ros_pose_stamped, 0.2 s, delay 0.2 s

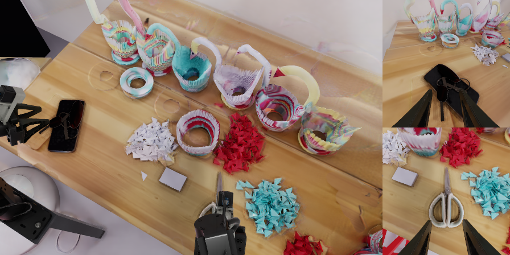R 206 -166 71, 52 21 -83, 38 -93 1, 55. L 227 379 81, 78 -40 -48, -40 -91 11, 50. Camera 112 -144 778, 36 20 -91, 48 -88 0
right_pose: {position: {x: 0.2055, y: -0.1665, z: 0.0714}, orientation: {x: -0.938, y: -0.186, z: -0.287, w: 0.053}}
right_gripper: {position: 0.0551}
left_pose: {position: {x: 0.2266, y: 0.3785, z: 0.0807}, orientation: {x: 0.846, y: -0.148, z: 0.490, w: 0.149}}
left_gripper: {position: 0.0499}

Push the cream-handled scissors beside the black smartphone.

right_pose: {position: {x: 0.2054, y: -0.1664, z: 0.0711}, orientation: {x: -0.938, y: -0.186, z: -0.287, w: 0.052}}
right_gripper: {position: 0.0548}
left_pose: {position: {x: 0.2237, y: 0.3946, z: 0.1256}, orientation: {x: 0.835, y: -0.179, z: 0.508, w: 0.112}}
left_gripper: {position: 0.0503}
